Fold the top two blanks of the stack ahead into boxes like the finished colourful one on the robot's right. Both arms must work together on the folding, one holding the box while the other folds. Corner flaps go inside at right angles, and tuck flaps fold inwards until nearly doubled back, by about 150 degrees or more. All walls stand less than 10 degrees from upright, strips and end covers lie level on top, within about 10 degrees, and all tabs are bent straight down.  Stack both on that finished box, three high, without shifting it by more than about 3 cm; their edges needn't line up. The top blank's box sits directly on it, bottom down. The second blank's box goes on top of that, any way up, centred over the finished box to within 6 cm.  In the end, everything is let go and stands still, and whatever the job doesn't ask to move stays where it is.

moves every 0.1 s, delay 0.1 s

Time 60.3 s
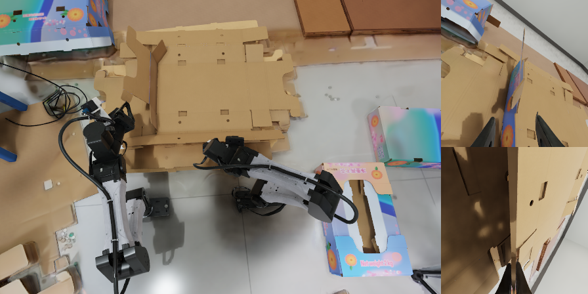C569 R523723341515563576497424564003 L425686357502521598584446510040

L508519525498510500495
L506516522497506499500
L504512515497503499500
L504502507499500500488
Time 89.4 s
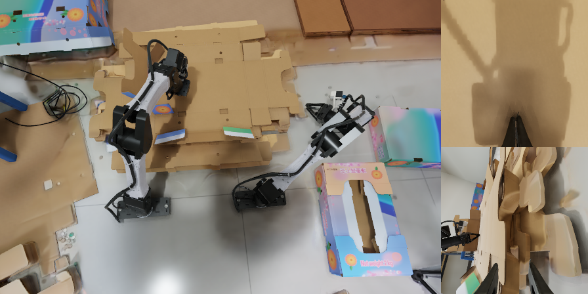C569 R600732384430528566544590509031 L466731400511593536596499473000

R500503498503502502500 L499505498
R500504497502502503500 L499506498
R499503497501502503500 L499505498
R500503498 L499506498
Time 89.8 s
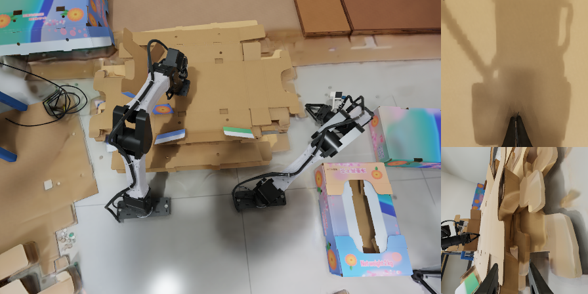C569 R600732384430526567543590510031 L466731400511593536596499473000

R501502498 L499505498
L499506498
L499505498
L499505498
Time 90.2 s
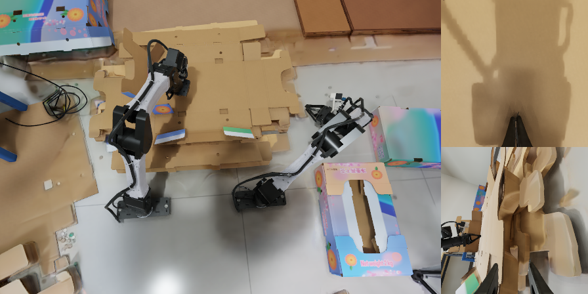C569 R600733384431525568542590510031 L466731400511593536596499473000

L499506498
L499505498
R493498505 L499506498
R485496510 L499506498
R479490514499499500500 L499506498
R474479517 L499506498
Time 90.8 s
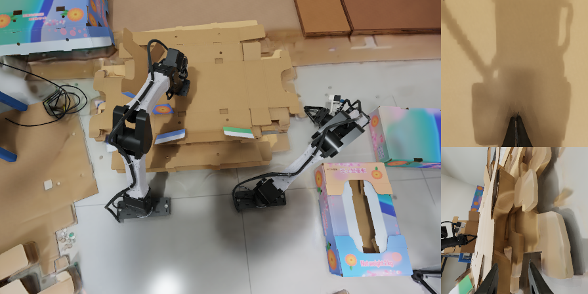C569 R599737384432525569543590510031 L466731400511593536596499473000

R473474517 L499506498
R473476515 L499506498
R473479512497500504500 L499506498
R468481512495500506500 L499506498
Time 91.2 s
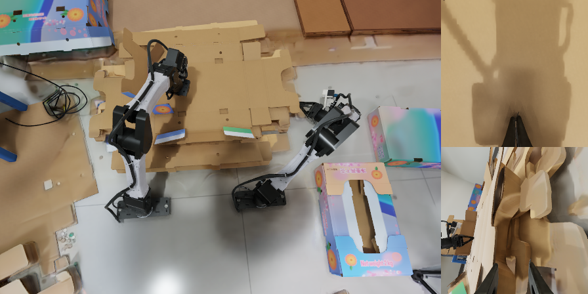C569 R594735389433527569548587513031 L466731400511593536596499473000

R468474510496498505500 L499506498
R467465508495496506500 L500506498
R466467510497495505500 L501506497
R465473512498495504500 L502506497
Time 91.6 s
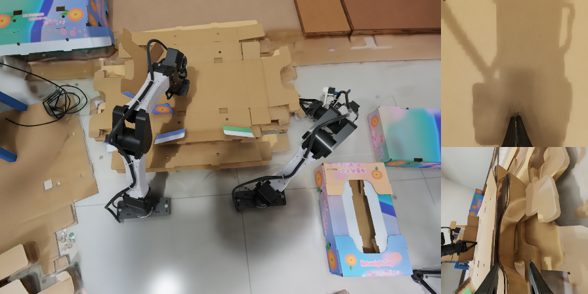C569 R592730390435526571546588509031 L466731401510593536596500474000

R467478512498495504500 L501506497
R477478509498498504500 L502506497
R488479505499500502483 L502505497
R492481502499500502483 L502506497
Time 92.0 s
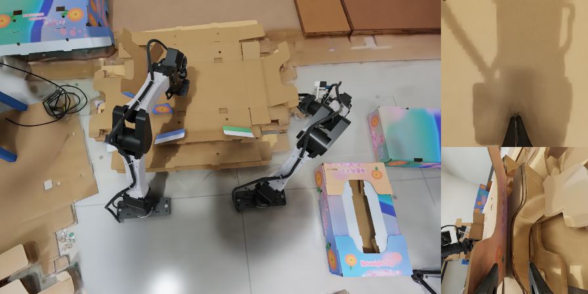C569 R583727393430526567543590510027 L466731401510593536597500474000

R494483502500500501491 L502506497
R495485502 L502506497
R494485502 L502505497
R494485502 L502506497
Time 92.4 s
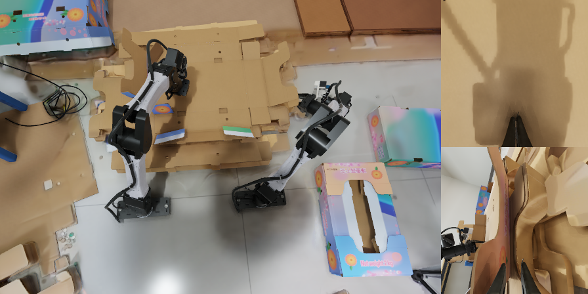C569 R582726394431525567541591508014 L466731401510593536597500474000

R496487502502499498486 L502506497
R498492501501500499486 L502506497
R500497501 L502506497
R500500500 L502506497
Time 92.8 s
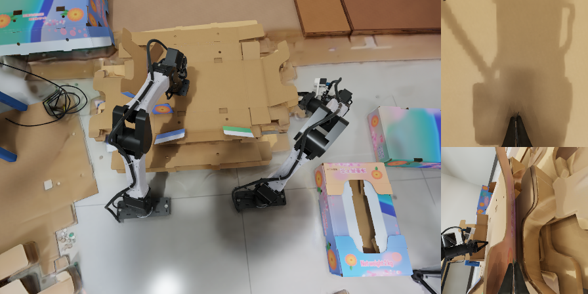C569 R581722394430525567542590509000 L466731401510593536597500474000

L502506497
L502506497
L502505497
L502506497
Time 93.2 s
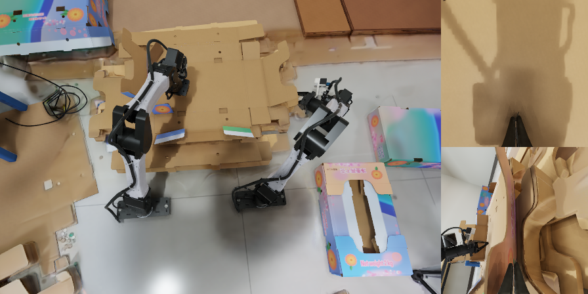C569 R581722394431525567541591509000 L466731401510593536597500474000

R498485499501500493500 L502505497
R497470497501501486500 L502505497
R491459496502501480500 L502505497
R487457495502502477500 L502506497
R482464495500503477500 L502505497
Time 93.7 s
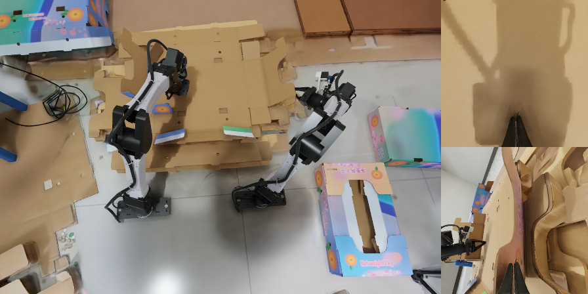C569 R579711393435532569554583513000 L466731401510593536597500474000

R480473495497504479500 L502505497
R479479495496505481500 L502505497
R479481496496505482500 L502505497
R477484496496506484500 L502506497
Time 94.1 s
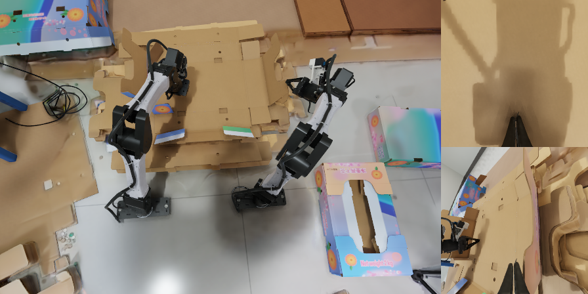C569 R569697391443543570572568516000 L466731401510593536597500474000

R475487496496506485500 L502506497
R472493496495506489500 L502505497
R471496497495506491500 L502505497
R485503500495507495500 L502506497
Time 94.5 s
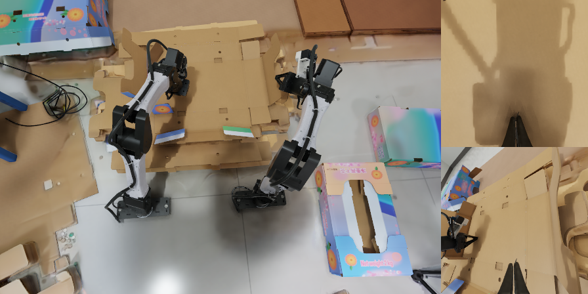C569 R556689389450550571581556517000 L466731401510593536597500474000

R499508502495507497500 L502506497
R509511504495507499516 L502506497
R509512504496505499516 L502506497
R507510504497503499511 L502506497
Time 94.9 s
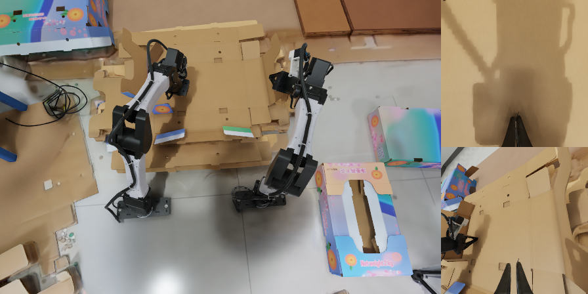C569 R552688388454553571583554514010 L466731401510593536597500474000

R506509503497503499500 L502505497
R505508503498502499500 L502505497
R504507503 L502505497
R503506502498501500517 L502506497
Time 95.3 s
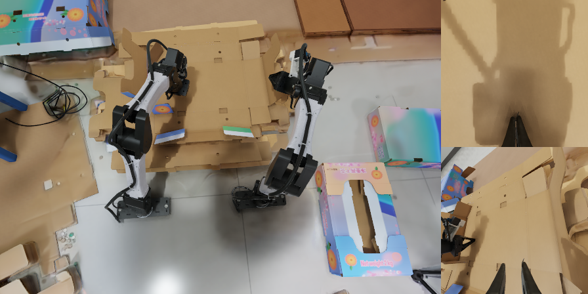C569 R553689388456554572584554512015 L466731401510593536597500474000

R502505502498500500517 L502505497
R501503502499500500508 L502506497
L502505497
L502505497
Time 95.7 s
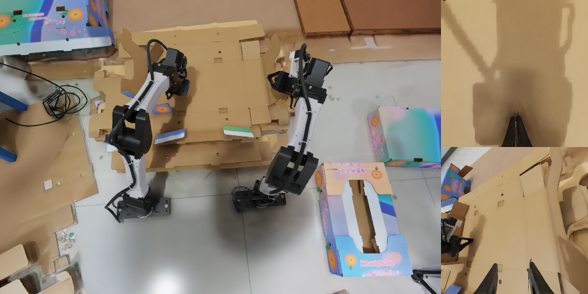C569 R554691389456555571584554510032 L466731401510593536597500474000

L502506497
R510486484 L502506497
R520474467 L502505497
R515475462510506499505 L502505497
R504477466521512496505 L502506497
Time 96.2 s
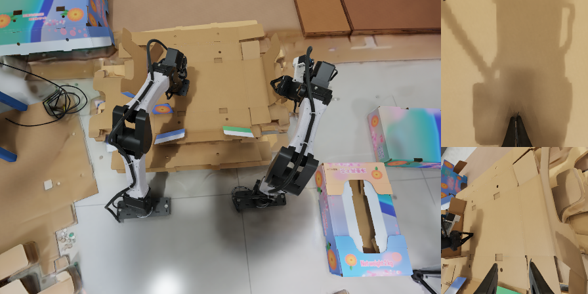C569 R558691383457559569583556504033 L466731401510593536597500474000

R490493460520516499507 L502505497
R490508459514520504505 L502505497
R495517462511523507507 L502505497
R498519464511524507505 L502505497
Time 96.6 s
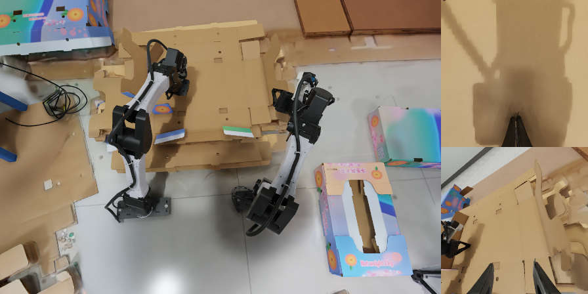C569 R557688371473539588587549505042 L466731401510593536597500474000

R501512476507518506500 L502505497
R504506489502512505500 L502506497
R506502499500507503500 L502505497
R503503500500504502500 L502505497
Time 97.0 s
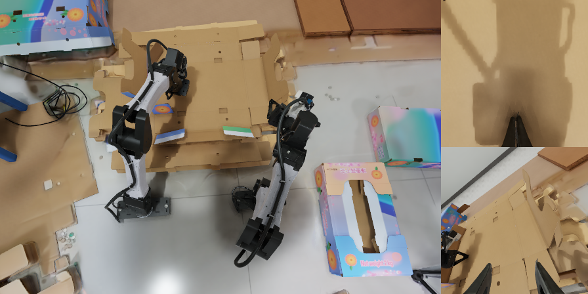C569 R556691363486531594585553495045 L466731401510593536597500474000

R501502500 L502505497
L502505497
L502506497
L502506497
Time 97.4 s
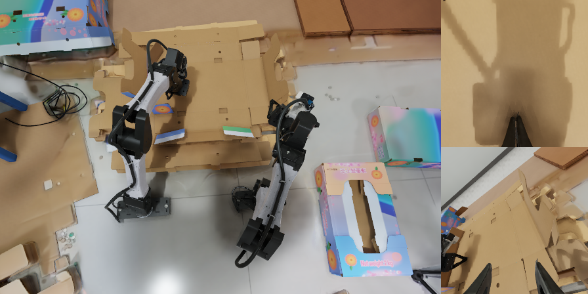C569 R557692363488531594584554493045 L466731401510593536597500474000

L502506497
L502506497
L502505497
L502505497
L502506497
R511504510495493496500 L502505497
R521509521489487492500 L502506497
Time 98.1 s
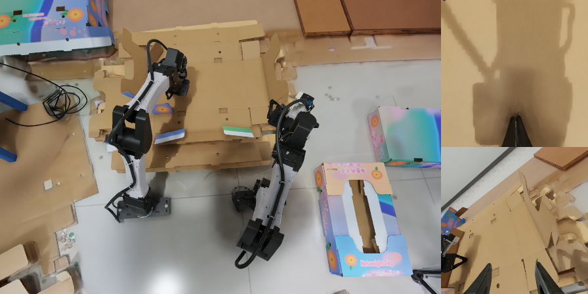C569 R557692363488531594584554493045 L466731401510593536597500474000

R528510530486481489495 L502505497
R526504532489476486495 L502505497
R525499532492474484494 L502506497
R525495533495473483500 L502505497
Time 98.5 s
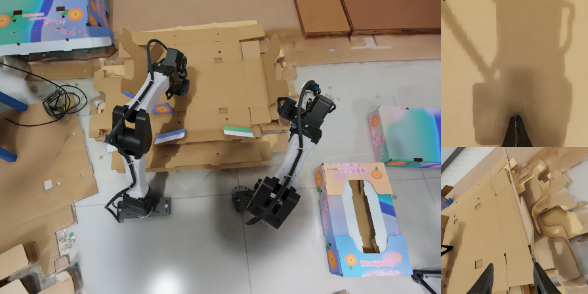C569 R566701372476553581586550492040 L466731401510593536597500474000

R515501536499478485500 L502506497
R506509538502484488500 L502506497
R496512531503491493500 L502505497
R493510529503495495500 L502506497
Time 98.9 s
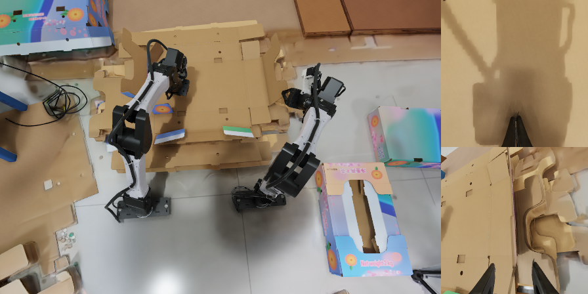C569 R571706383468561572591540507038 L466731401510593536597500474000

R493510525502498498495 L502506497
R493516522499499500495 L502506497
R496515514497500502481 L502505497
R499511506497501502483 L502506497
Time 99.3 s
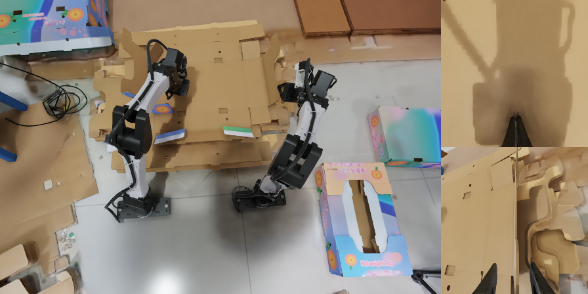C569 R568708391468560573593535513029 L466731401510593536597500474000

R501505503499501502492 L502505497
R500503502 L502505497
R499504501 L502505497
R499504500 L502506497
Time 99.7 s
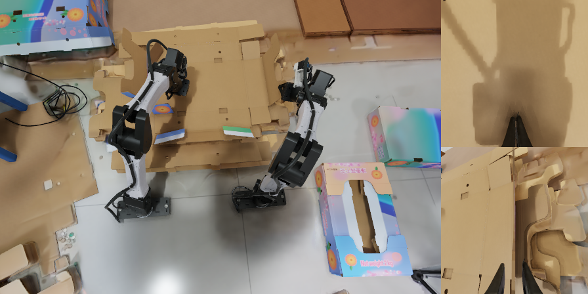C569 R568709392468560573593535511017 L466731401510593536596500474000

R499504500498500501483 L502505497
R499504500499500501483 L502506497
R498502500500499501494 L502505497
R498501500500498500495 L502505497
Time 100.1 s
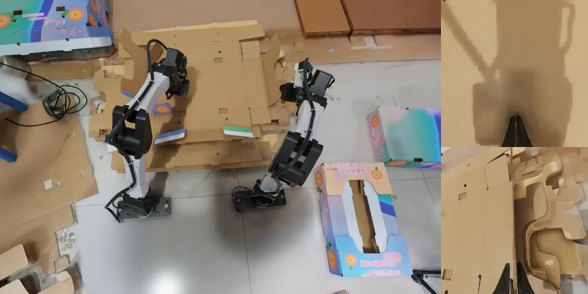C569 R568710392469561573593536509006 L466731401510593536597500474000

R497501500500498500495 L502505497
R497500500 L502505497
R498500500 L502506497
R498500500 L502506497
R498499500 L502505497
R498499500 L502505497
R498499500 L502505497
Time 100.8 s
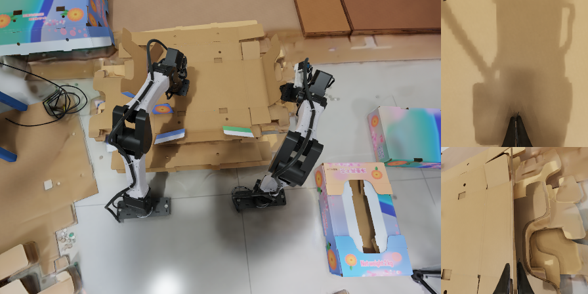C569 R568711393469561573593536509006 L466731401510593536597500474000

R498499500 L502506497
R498499500 L502505497
R498498500 L502505497
R498498500 L502506497
R498498500 L502505497
R498498500 L502506497
R498498500 L502506497
R499498500 L502506497
R499499500 L502506497
R499498501 L502506497
R499498501 L502505497
R497485499500499503495 L502505497
R495471498500499506495 L502505497
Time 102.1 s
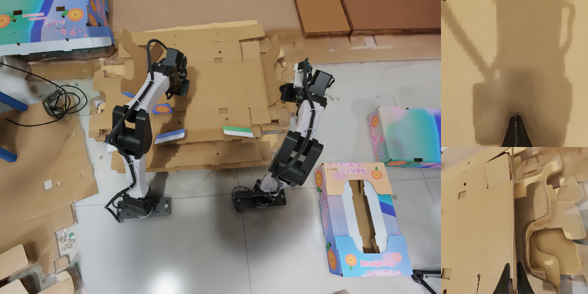C569 R568710392468562572593536510006 L466731401510593536597500474000

R490460498501500508495 L502505497
R484458498502500509495 L502506497
R475460496502501510495 L502505497
R466460496502501511495 L502505497
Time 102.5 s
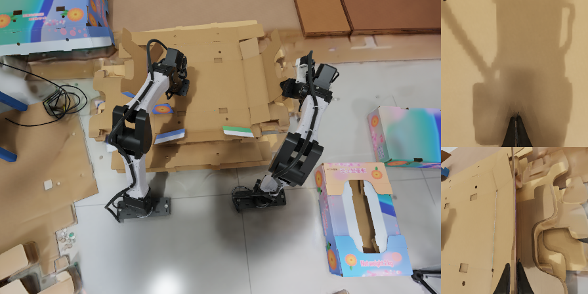C569 R566702391464562570590541511006 L466731401510593536597500474000

R457465495502500510495 L502505497
R451471495502499510496 L502505497
R461481497502499509496 L502506497
R473491500501499509496 L502506497
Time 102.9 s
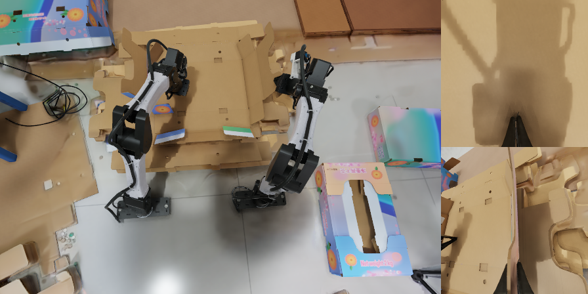C569 R557693389462559571589545510005 L466731401510593536597500474000

R487499502500500507528 L502506497
R499502503500502502528 L502506497
R506504503500505500518 L502505497
R510506503499507498500 L502505497
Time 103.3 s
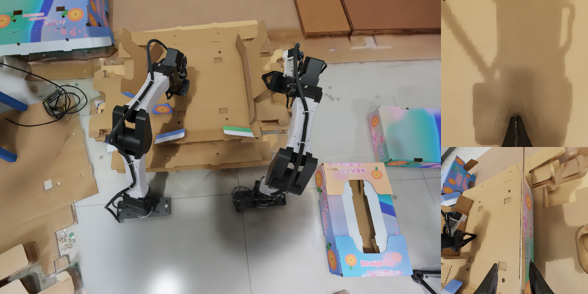C569 R549690389452555569584552516032 L466731401510593536597500474000

R510507503499506498500 L502505497
R510507503498506498500 L502505497
R515500493498505497500 L502505497
R521493484498505497500 L502506497
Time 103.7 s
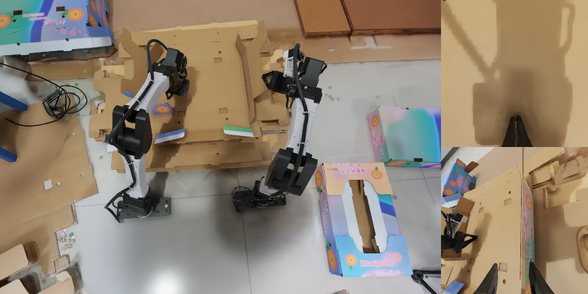C569 R549690389453554570583553516032 L466731401510593536597500474000

R524486477499505497500 L502505497
R526472476504504496500 L502505497
R517472472513509495505 L502505497
R510480469519515494505 L502505497
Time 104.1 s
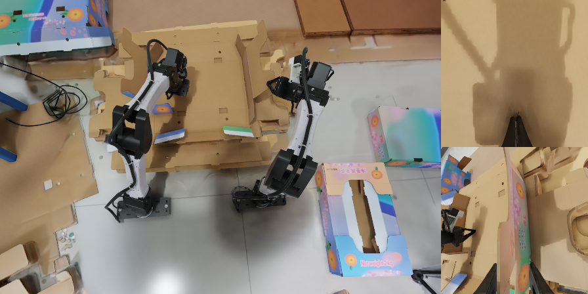C569 R554691382454557568583555509033 L466731401510593536597500474000

R503495462518521498507 L502505497
R505508461513526502505 L502505497
R509515464511529505507 L502505497
R512516466511530505505 L502505497
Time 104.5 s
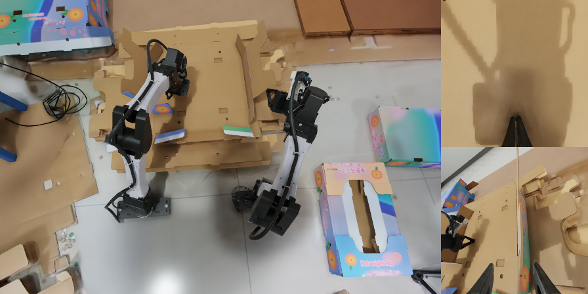C569 R552688371468539586587548511042 L466731401510593536597500474000

R513511478506524505500 L502505497
R516505490502518504500 L502505497
R517501500500513502500 L502505497
R514502500499509501500 L502505497
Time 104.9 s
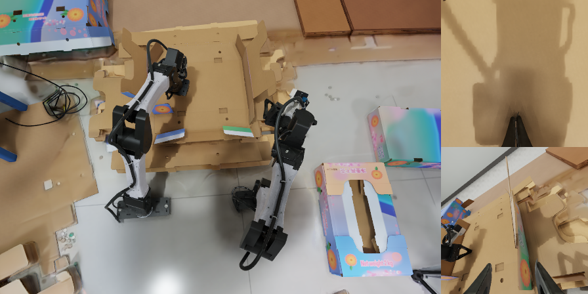C569 R552691364481530593586551501045 L466731401510593536597500474000

R511500500500508500500 L502505497
R511499500500507500500 L502505497
R509499499500506499500 L502505497
R506499499501504499500 L502505497
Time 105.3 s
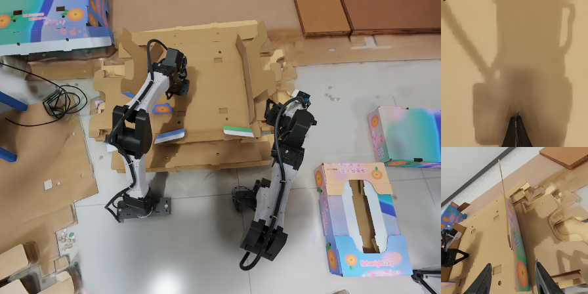C569 R554691364485531594585552496045 L466731401510593536597500474000

R504499499 L502505497
R502500499 L502506497
L502505497
L502506497
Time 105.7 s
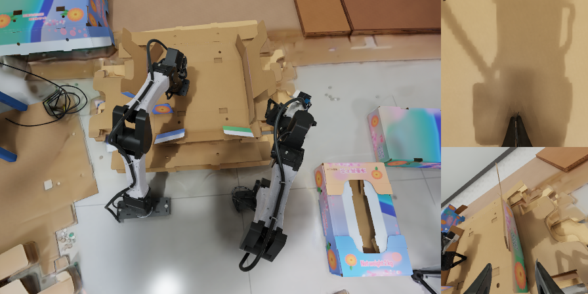C569 R555691364488530594586551495045 L466731401510593536597500474000

L502505497
L502505497
R496499513500499501493 L502505497
R492497526500499502493 L502505497
R493499537498500502493 L502505497
R497497540 L502505497
R501488528500504500486 L502505497
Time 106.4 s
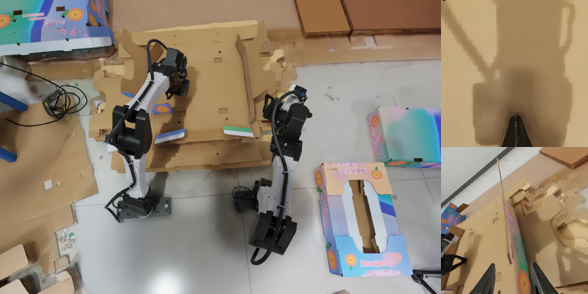C569 R552693372485532593585552496037 L466731401510593536597500474000

R501485514501505498487 L502505497
R501482505502505498482 L502505497
R500483504502505497488 L502505497
R500485503501505498483 L502505497
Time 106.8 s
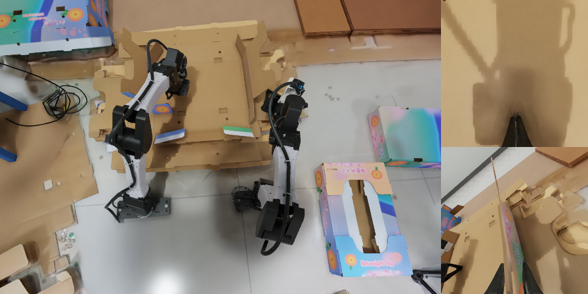C569 R552694377488535593585551491015 L466731401510593536597500474000

R500486502500505498488 L502505497
R502486502501504498500 L502505497
R501486502502502499500 L502505497
R502486502498508500500 L502505497
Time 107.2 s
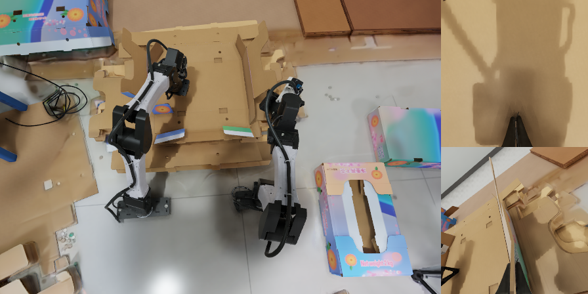C569 R552694377492536593586550488003 L466731401510593536597500474000

R503486502494515502498 L502506497
R505486503492520502498 L502505497
R506486503491523502498 L502505497
R506486503491524501498 L502505497
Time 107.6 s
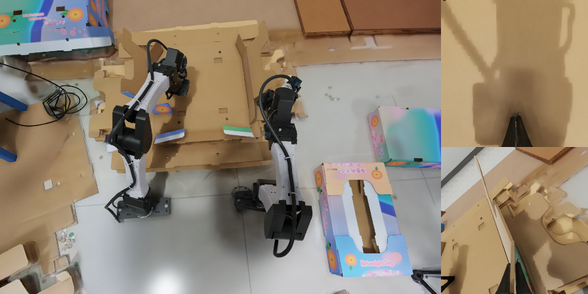C569 R551694377504546588583548471003 L466731401510593536596500474000

R505486503492525501498 L502505497
R505486503492525500498 L502505497
R505486503493525499498 L502505497
R506486504493525499498 L502505497
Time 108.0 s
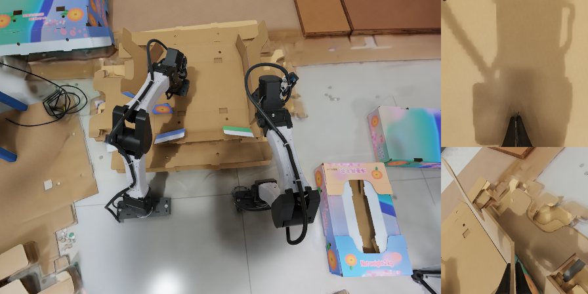C569 R550693377523560577573542446003 L466731401510593536596500474000

R506485504493525498498 L502506497
R506486504493525498498 L502505497
R505485505493525497498 L502505497
R505485505493524497498 L502506497
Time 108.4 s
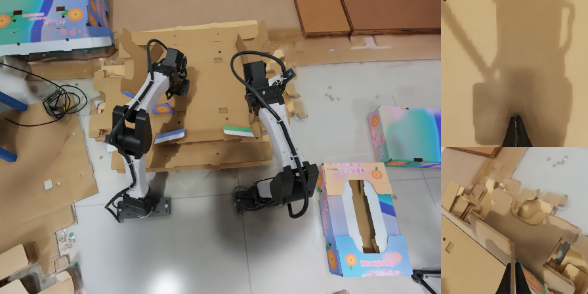C569 R550693377540571558556532423002 L466731401510593536596500474000

R505484506494524496498 L502505497
R505485506494523496498 L502506497
R504486506493522495498 L502506497
R505488506498514495498 L502506497
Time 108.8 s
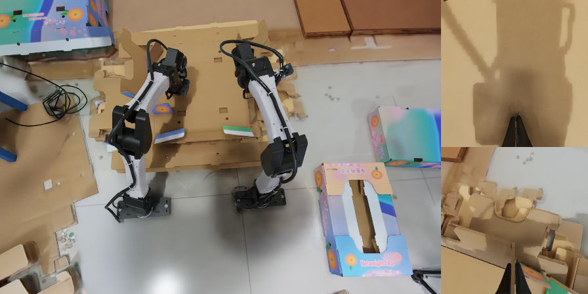C569 R550692378552578535533519408002 L466731401510593536596500474000

R505489506502507494498 L502507497
R505488504503502495514 L501506496
R505487503503500495510 L501506496
R505488503503500495506 L501506496
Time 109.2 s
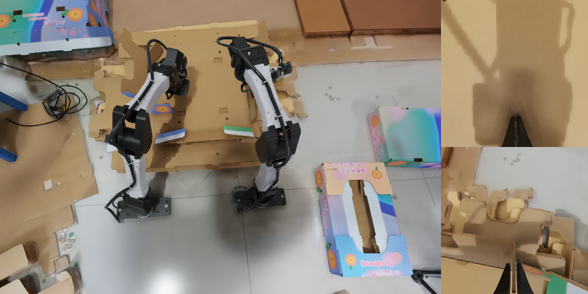C569 R550691379556579527525516404009 L466731401510593536596500474000

R504494501501500496500 L501506496
R502496501 L501506496
L501506496
L501506496
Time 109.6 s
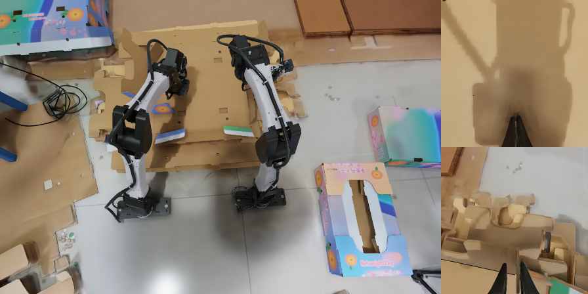C569 R551689379559576529525517405012 L466731401510593536596500474000

R499501500499499500511 L501506496
R499501500499499500511 L501506496
R499501500499499500506 L501505496
L501506496
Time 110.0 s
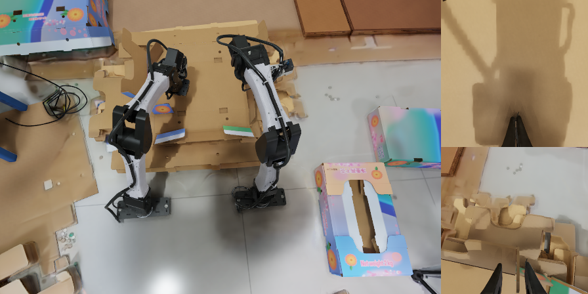C569 R551688379559575529525517405022 L466731401510593536596500474000

L501505496
L501506496
R494498498 L501505496
R488494496 L501505496
